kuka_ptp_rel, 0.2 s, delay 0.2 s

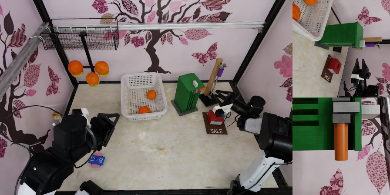R joints -20 105 46 60 -60 -90, 449 -304 206, 75 66 0, -2 1 100, 33. L joints -31 39 69 -54 0 -78, 180 188 369, 77 -48 -42, 23 -39 89, 60. Camera -139 77 873, 65 -1 -76, -2 -100 -1

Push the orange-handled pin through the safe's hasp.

R: PTP_REL {A1 0.08, A2 0.04, A3 0.05, A4 0.12, A5 -0.04, A6 -0.01}
R: GRIP(33.8)
L: GRIP(60.3)
